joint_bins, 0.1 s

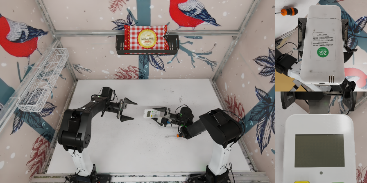R joints 23 112 34 74 -48 -49, 335 -30 130, 33 94 -4, 67 -21 72, 54. L joints -9 105 67 -33 77 -64, 327 87 169, -8 -97 -22, 68 -21 70, 84. Camera -126 70 885, 64 -1 -77, -1 -100 0

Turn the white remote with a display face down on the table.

128 128 128 128 128 128 114 123 124 118 161 126 103 231
